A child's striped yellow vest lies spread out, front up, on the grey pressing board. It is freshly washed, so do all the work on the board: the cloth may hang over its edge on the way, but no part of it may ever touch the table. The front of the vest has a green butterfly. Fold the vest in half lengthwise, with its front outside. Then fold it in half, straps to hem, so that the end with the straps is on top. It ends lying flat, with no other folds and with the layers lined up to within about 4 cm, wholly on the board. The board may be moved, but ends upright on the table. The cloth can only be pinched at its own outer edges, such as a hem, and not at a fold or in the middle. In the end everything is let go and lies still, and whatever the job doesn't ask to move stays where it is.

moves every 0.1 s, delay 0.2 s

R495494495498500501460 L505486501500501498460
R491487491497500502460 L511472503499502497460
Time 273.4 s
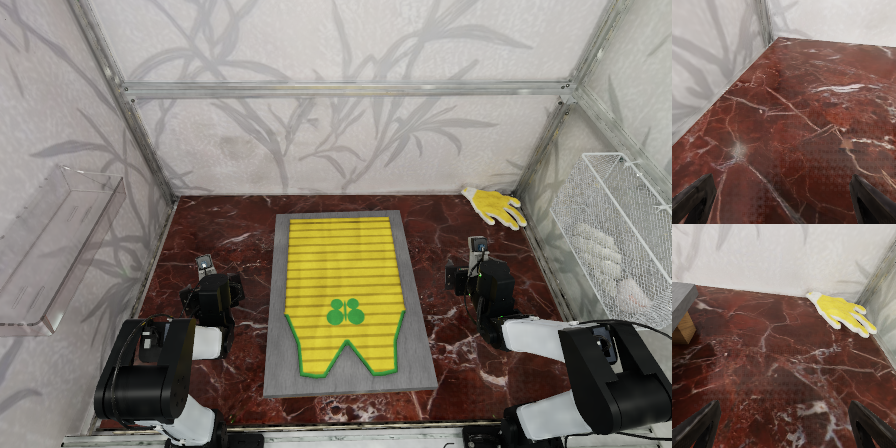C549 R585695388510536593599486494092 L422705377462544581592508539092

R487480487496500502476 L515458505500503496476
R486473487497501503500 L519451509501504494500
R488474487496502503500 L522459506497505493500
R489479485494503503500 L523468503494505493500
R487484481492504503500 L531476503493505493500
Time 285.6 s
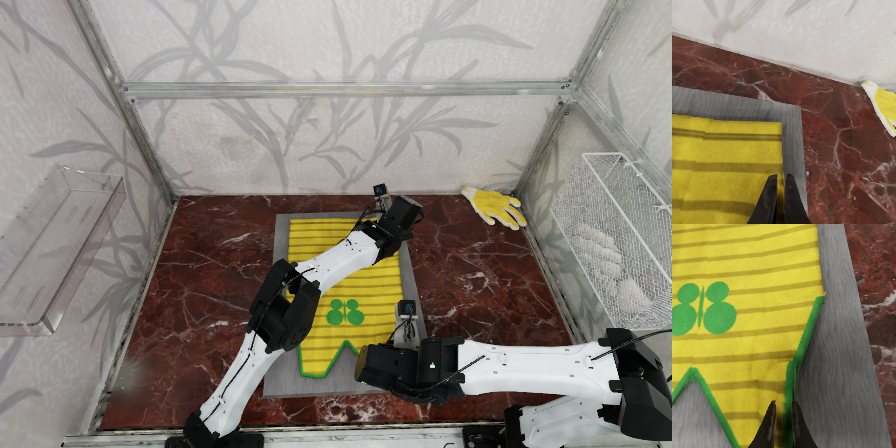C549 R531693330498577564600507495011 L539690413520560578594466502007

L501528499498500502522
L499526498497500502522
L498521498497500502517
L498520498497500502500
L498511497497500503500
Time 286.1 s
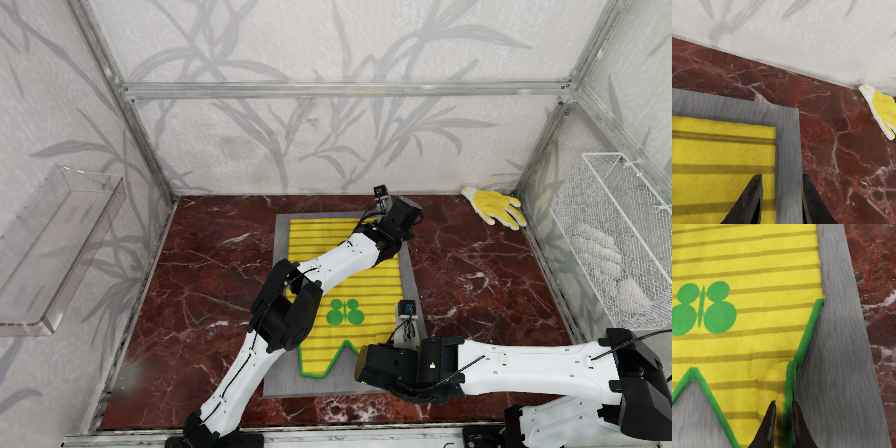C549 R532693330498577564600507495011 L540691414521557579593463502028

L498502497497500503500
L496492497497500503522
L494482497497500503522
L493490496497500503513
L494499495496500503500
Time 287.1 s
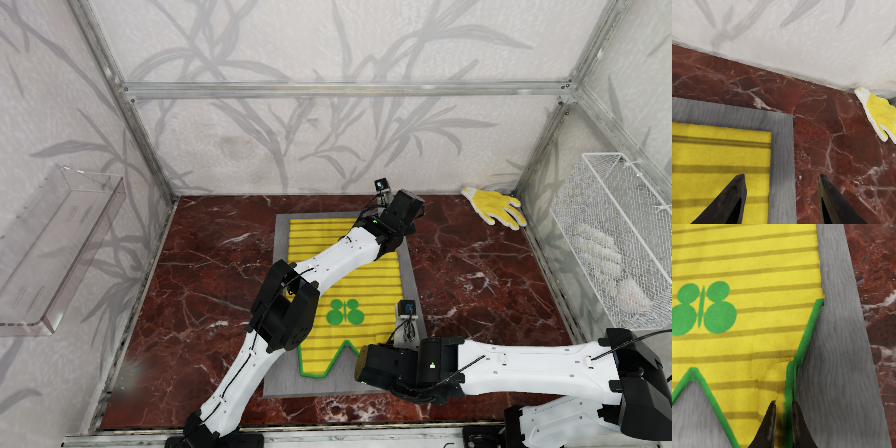C549 R532693330498577564600507495011 L540686414520559578593465502050

L498501497
L499500497
L499499498
L500498498
L500496499
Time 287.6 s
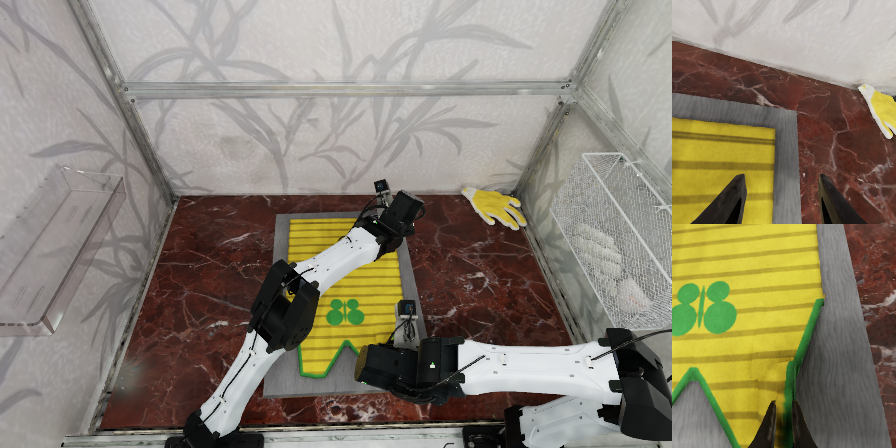C549 R532693330498577564600507495011 L539687413519560577594466503050

L501495499
L501496500
hold
hold
hold
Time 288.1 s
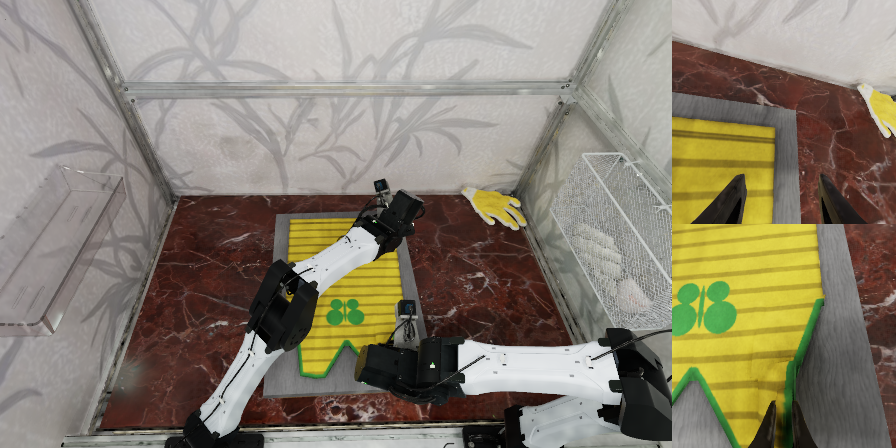C549 R531693330498577564600507495011 L539686413520560577594465502050

hold
L503509501500500500482
L506516502500500500482
L506523502500499500490
L505528503
L503530504
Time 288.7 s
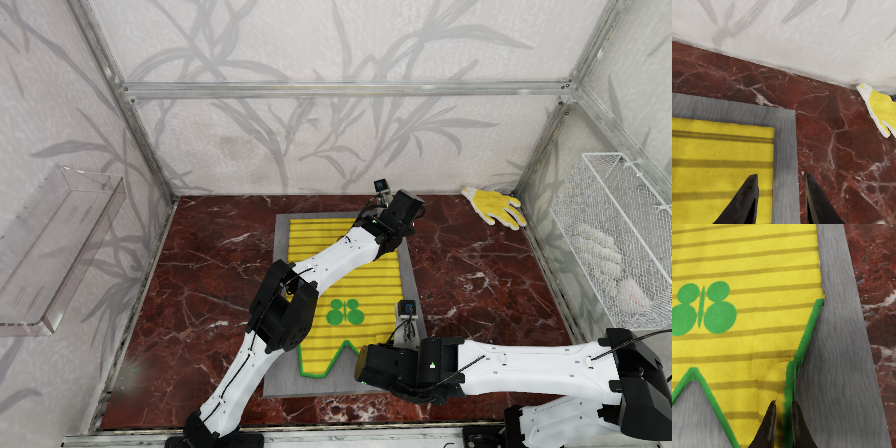C549 R531693330498577564600507495011 L540686413521559578594465502033

L503531503
L503531504
L502534503
L502534503
L502534503
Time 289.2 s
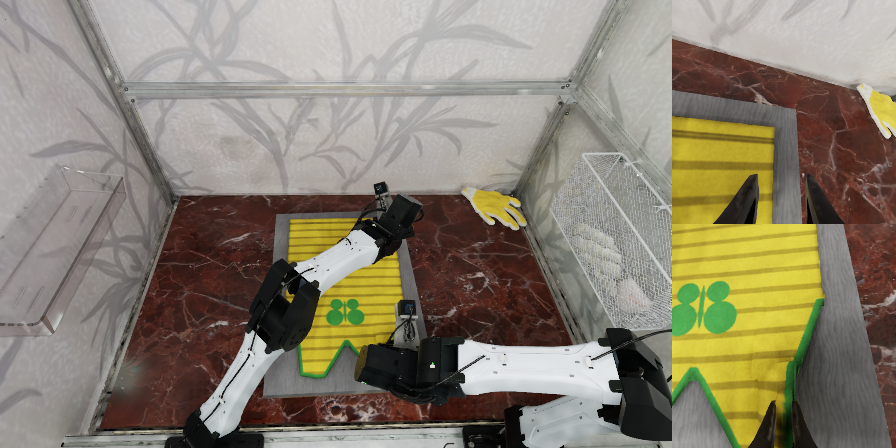C549 R531693330498577564600507495011 L540689413521559578593464502033

L502534503
L502534502
L502533502498499502500
L502531502498499502500
L502528502498499502500
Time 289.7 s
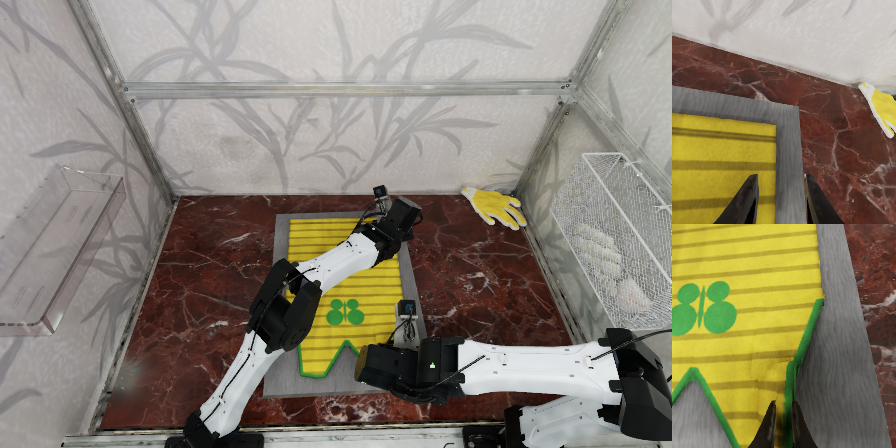C549 R531693330498577564600507495011 L540691414521558578593464501033

L501528502498499502500
L501528502498499502500
L501528502498499503500
L500525501498499503500
L500517500
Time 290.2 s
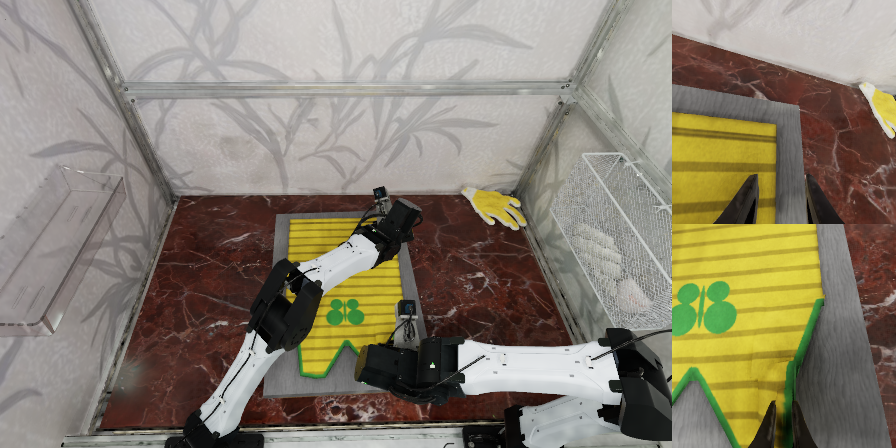C549 R531693330498577564600507495011 L540694414521558578593464502033

L500504500
L498504499
L498505499
L498504499
L498504499
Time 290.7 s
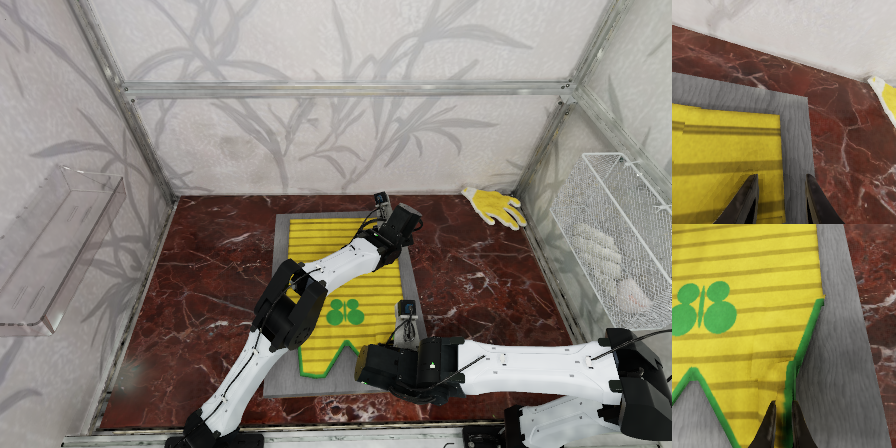C549 R531693330498577564600507495011 L541697414520559578594465502033

L498504499
L499504499
L499504499
L499504499
L499504499
L499504499498500501468
L499504499498500501468
L500501500499500500486
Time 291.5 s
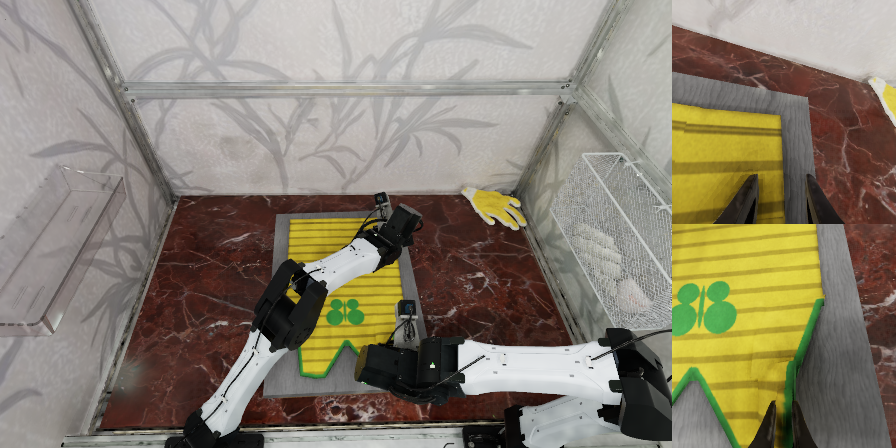C549 R531693330498577564600507495011 L540698414520559578594466503015

L500500500499500500490
L500500500499500500490
L500500500499500500490
L500494500
L500489500
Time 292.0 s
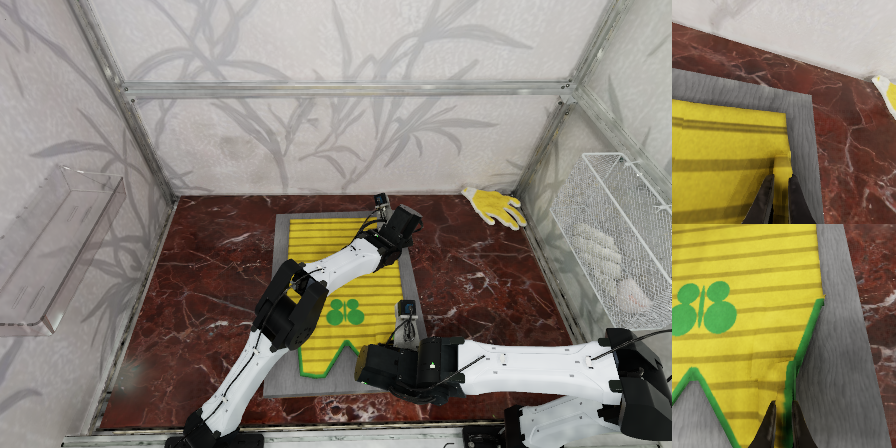C549 R531693330498577564600507495011 L540698414519560578594466503011

L499479499
L498470500
L500471501502501497490
L502471502503501496490
L504472503504501495490
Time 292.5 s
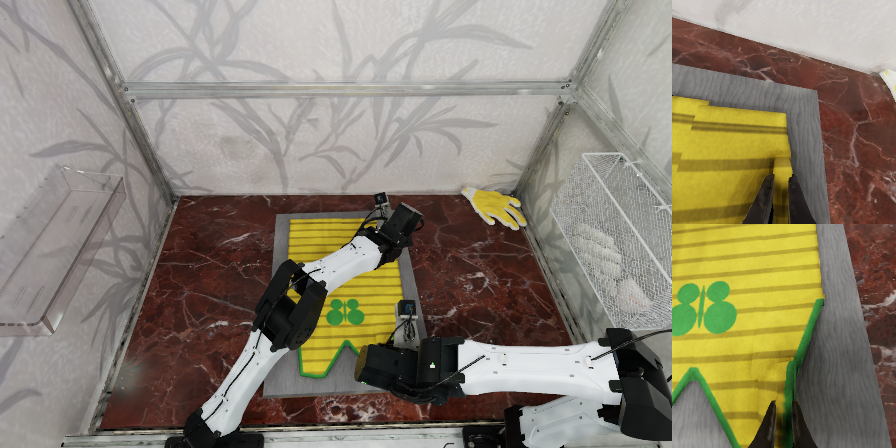C549 R531693330498577564600507495011 L539698413517563575595470504011

L505471503505501495490
L505471503505501495490
L505472503505501494490
L505472503505501494490
L505473503505501495490
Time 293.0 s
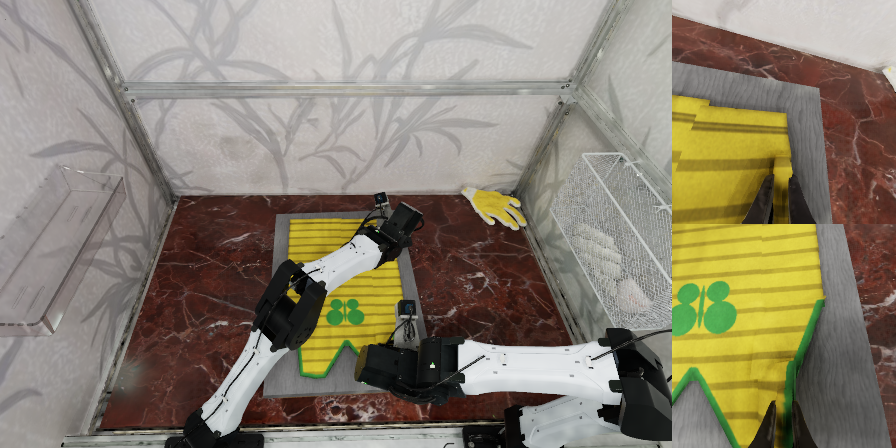C549 R531693330498577564600507495011 L539698412517564575595470504011

L504474503505500495490
L503475504505500496490
L503480503504500496490
L502489502503500498490
L500498501
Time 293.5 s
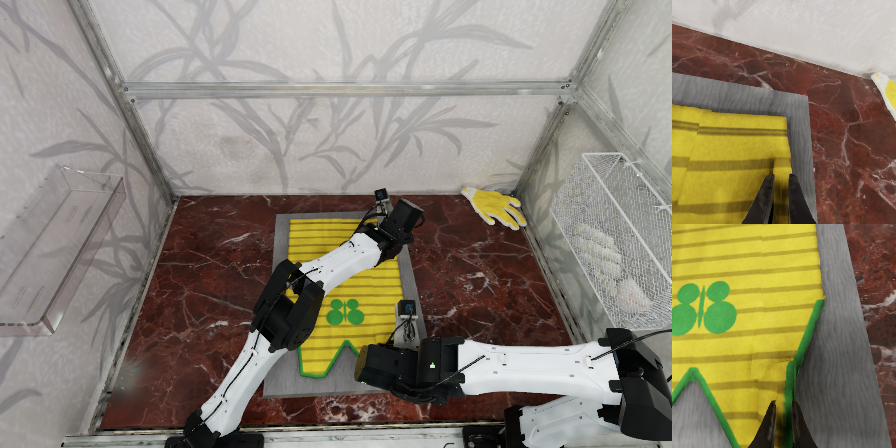C549 R531693330498577564600507495011 L540692413520561577594466503011

L500505500
L499507500
L499507500
L498507500
L499507500
L499507500
L499506500
L499506500
L499506500
R502494499500498508490 L494493501499499495490
R504488498500496516490 L490479502499498489490
R508480498500494522490 L485464503499497482490
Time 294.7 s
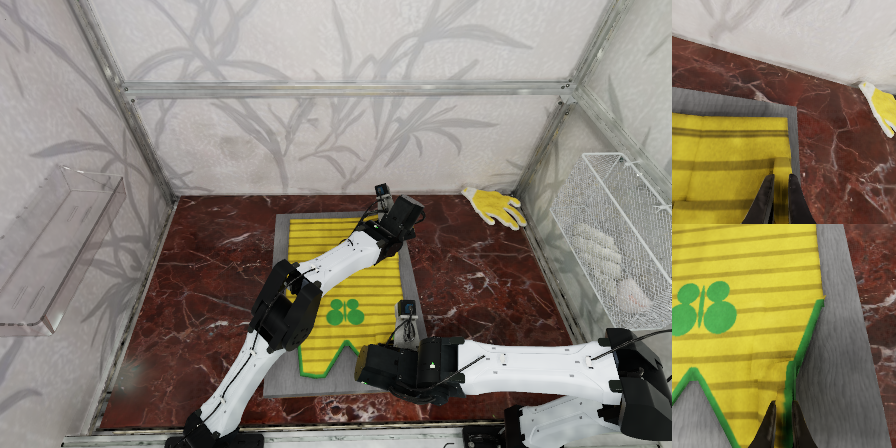C549 R532693330498577564600507495011 L540690414521559578594465502011

R506474497499492526490 L481446506501496477490
R505470500498489527490 L478430508503493472490
R504468499497486526490 L478426508504491471490
R505462501497483524490 L479431507504489471490
R504457501497480522490 L478438506503488472490
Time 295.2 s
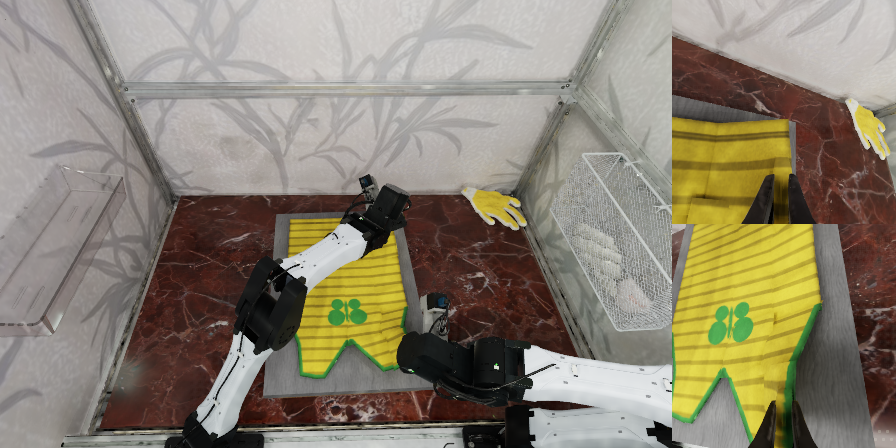C549 R538682331472571564593537500011 L533676416527554580584447507011

R504454502496477520490 L476443506503487472490
R501447502497474520490 L474444506503486472490
R498440500498473521490 L472441507505485472490
R495439496498471522490 L471437507506485472490
R492443496497470522490 L469434508508485472490
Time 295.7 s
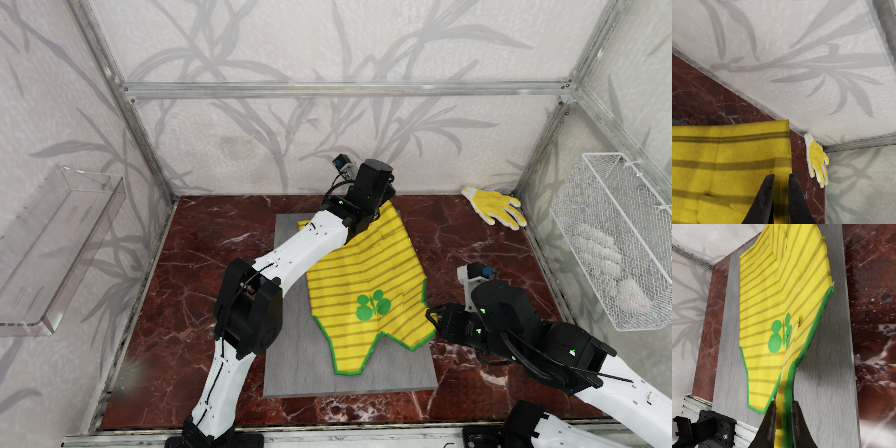C549 R548664339450563559580560504011 L525657418527542587564425516011

R491446498497470523490 L468431509510485471490
R490445498497471523490 L468426509512486470490
R490441496498473524490 L470421507514487469490
R488438490501477522490 L478422504514490472490
R488441486502481519490 L484424501513492475490
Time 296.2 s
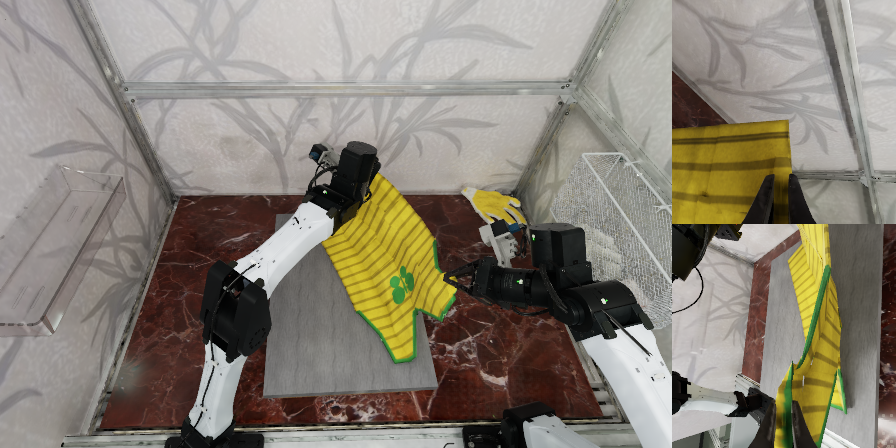C549 R552646346429555543564576509011 L516640422522528594538409518011

R489444481503486516490 L489430498512495478490
R491449484502490514490 L492439498509497481490
R493466487501492511490 L494464500505499487490
R493479489501493509490 L496483502502499492490
R494488491500494507490 L498504505498500497490
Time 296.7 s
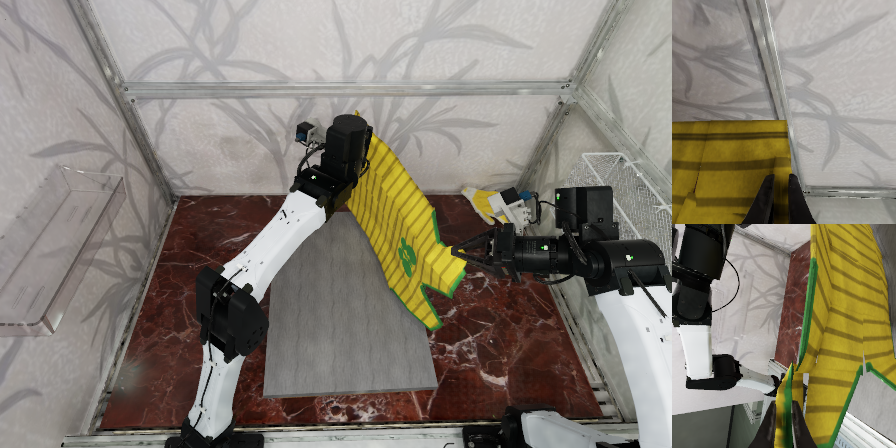C549 R550628345418544536552584515011 L513614421520507598514401505011

R495489493501495506490 L499509506
R495489494502495506490 L499508506
R495488495503495506490 L499507506
R496488495503496505490 L499506505
R497490496503497504490 L500503503
